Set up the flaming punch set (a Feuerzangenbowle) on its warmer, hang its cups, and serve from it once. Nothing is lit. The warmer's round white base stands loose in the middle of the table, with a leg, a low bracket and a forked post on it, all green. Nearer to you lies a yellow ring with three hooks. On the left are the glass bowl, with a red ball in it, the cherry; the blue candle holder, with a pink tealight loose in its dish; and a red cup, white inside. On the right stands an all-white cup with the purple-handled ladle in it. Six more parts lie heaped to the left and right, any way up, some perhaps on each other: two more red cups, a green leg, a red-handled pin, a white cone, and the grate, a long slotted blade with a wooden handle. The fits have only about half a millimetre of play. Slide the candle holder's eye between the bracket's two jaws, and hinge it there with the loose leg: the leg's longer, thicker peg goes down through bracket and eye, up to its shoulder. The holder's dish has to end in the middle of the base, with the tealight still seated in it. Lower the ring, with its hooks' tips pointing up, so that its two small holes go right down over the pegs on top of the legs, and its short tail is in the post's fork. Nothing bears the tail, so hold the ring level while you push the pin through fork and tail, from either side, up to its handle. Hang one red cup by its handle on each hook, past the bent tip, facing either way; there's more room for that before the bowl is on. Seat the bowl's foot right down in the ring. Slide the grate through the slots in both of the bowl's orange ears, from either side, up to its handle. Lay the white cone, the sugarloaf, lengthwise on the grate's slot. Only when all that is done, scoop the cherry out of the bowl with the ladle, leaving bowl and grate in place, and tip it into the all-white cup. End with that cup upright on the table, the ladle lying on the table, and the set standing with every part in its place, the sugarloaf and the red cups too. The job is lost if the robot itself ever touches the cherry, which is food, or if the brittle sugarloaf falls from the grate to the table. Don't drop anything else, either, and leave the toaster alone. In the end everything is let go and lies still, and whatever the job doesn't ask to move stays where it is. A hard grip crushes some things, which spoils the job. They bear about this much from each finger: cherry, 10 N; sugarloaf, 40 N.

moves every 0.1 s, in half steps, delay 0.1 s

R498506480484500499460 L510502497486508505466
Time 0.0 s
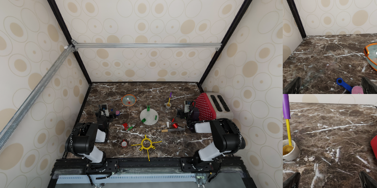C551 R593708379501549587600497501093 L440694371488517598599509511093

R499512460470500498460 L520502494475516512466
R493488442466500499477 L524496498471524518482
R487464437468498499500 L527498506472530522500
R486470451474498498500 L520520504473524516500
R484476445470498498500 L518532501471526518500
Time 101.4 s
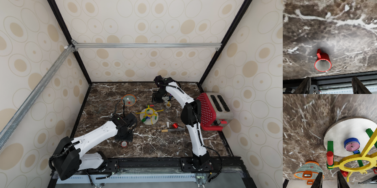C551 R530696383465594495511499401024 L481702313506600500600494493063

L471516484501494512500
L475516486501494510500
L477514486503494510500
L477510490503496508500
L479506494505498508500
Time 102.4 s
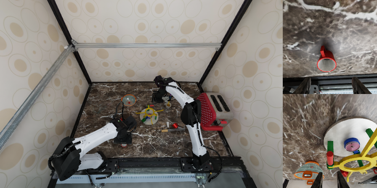C551 R530696383465594495511499401024 L479705310503600498600497496063

L486502495502498506500
L490502495
L494500496
hold
hold
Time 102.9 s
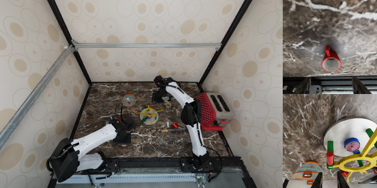C551 R530696383465594495511499401024 L476706309500600500600500497063

hold
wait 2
L506520504500502498500
L511534507502502496500
L513542509504502496500
L513540509504502496500
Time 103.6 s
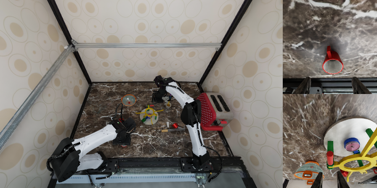C551 R530696383465594495511499401024 L476708309500600499600500497063

L515532511504502496500
L513528509
L511526509
L506524506502502498500
L504522504
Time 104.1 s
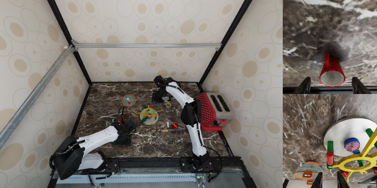C551 R530696383465594495511499401024 L476714309500600500600500497063

L502522504498502500500
L502520504
L504514504
L506510504
L506506504
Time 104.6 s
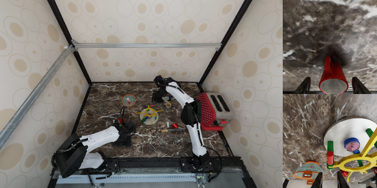C551 R530696383465594495511499401024 L476717308499600499600501497063

L504506504
L504506502
L504506502
L502504502
hold
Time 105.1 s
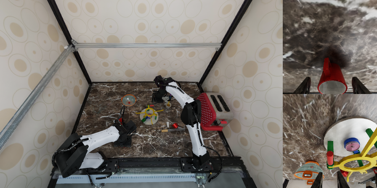C551 R530696383465594495511499401024 L476717309500600499600500496063

hold
hold
hold
hold
L502500498500498500469
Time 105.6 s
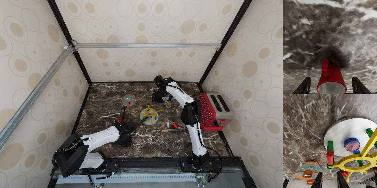C551 R530696383465594495511499401024 L477718309500600500600500495063

L502500498500498500469
L500500498500498500484
L500500500500498500494
L500500500500498500494
L500500500500498500494
L500500500500498500504
hold
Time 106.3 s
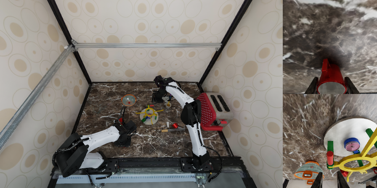C551 R530696383465594495511499401024 L477718309500600500600500495039

hold
hold
R513488485502484494520 L513474507504508494500
R526476472505470488520 L527450512507514487500
R535470461509458483511 L550438524514522477500
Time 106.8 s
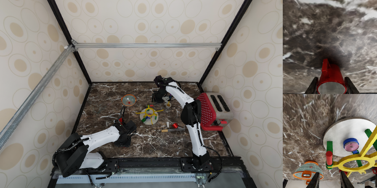C551 R531696382466594494514499401038 L477717309500600499600500496039

R541470455510452479500 L571434536523530466500
R543480454512448477500 L575446536527534462500
R544494450508446475500 L577456538529536462500
R540508451506446473500 L577458540531536459500
R537510455508446473500 L577460540531538457500
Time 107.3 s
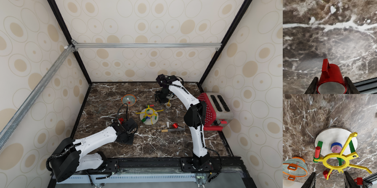C551 R538688376477597495540505408044 L486709313517598509597485480039

R535510459508446473500 L575464538533538457500
R533508463510444473500 L573466536533538457500
R534508467512444475500 L573464536533538457500
R534510467510446473500 L573460538535538455500
R532512471512446475500 L573456538536538453500
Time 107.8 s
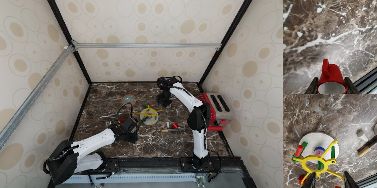C551 R544688368492600495566502425044 L497707317540590516586469459039

R528514478514446475500 L575452538538538453500
R528518478514446475500 L575448538540538451500
R525518482514446477500 L577444540540538451500
R525518484516446477500 L575446540540538451500
R523520486516446477500 L577446538540540453500
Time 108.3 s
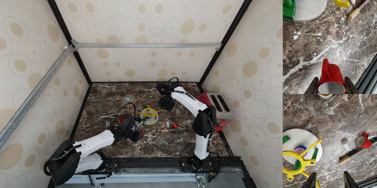C551 R550688361504600500584496446044 L505705321560578518570460441039

R523520488516446477500 L577446538542540453500
R521522490516446477500 L577442538544538450500
R521524490516446477500 L571448538541536455500
R521526490516446475500 L567454537537532457500
R519526490516446477500 L563458537533528461500
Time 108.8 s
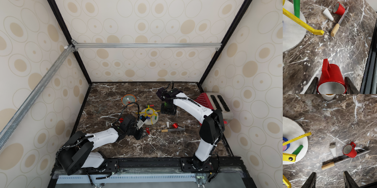C551 R555691355515598510596488475044 L516704326577562514549457424039

R517528493518446476500 L561458537531526465500
R517528493518446476500 L549462540528520472500
R517528493518446476500 L542466547526516476500
R517530493518448476500 L533458541524510478500
R517532493518448476500 L529456532523508480500
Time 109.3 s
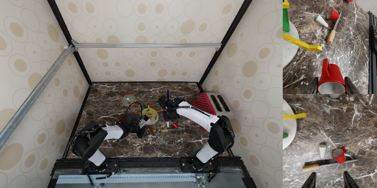C551 R561695349522594524597475508044 L522708330584553508536456418039

R519534488516450477500 L524452524521508482500
R519534486516450477500 L522454522519508484500
R519534488515456481500 L520458521519506486500
R515530491513462483500 L520460521517506487500
R512526497511470487500 L515466517515504489500
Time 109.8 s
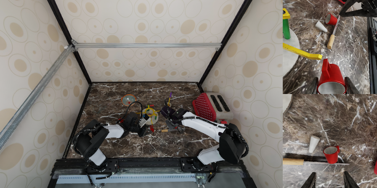C551 R566701343525590535588464531044 L524706331586550508533457416039

R504520502509478489500 L511476511509502491500
R502520504507486491500 L504488506506502496500
R502520506506490494500 L502496502
R506522502506492494500
R508522501504494494500
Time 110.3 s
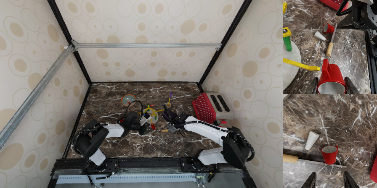C551 R569704341524588541581458541044 L526702334589544510529462412039

R510522501504494494500
R508522501504494496500
R508520503504496496500
R504514506
R501510508
